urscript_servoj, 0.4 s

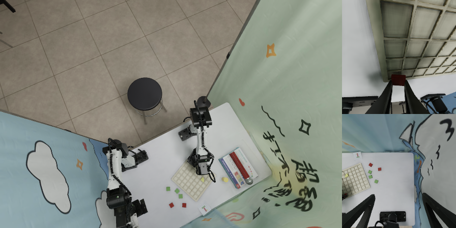R joints -12 76 98 -83 -6 -11, 277 -276 308, 50 -1 -87, -1 -100 1, 94. L joints -20 78 39 -51 15 -46, 163 125 26, -11 -24 -97, 45 -88 17, 24. Camera 133 -10 1358, -22 11 -97, 46 89 0
servoj([-0.2171, 1.3297, 1.7134, -1.4417, -0.0978, -0.1931]) # right
rq_move(0) # right
servoj([-0.3413, 1.3701, 0.6761, -0.8987, 0.2637, -0.7956]) # left
rq_move(190) # left

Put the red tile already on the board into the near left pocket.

servoj([-0.3486, 1.4121, 0.6787, -0.8981, 0.2560, -0.7971]) # left
rq_move(220) # left
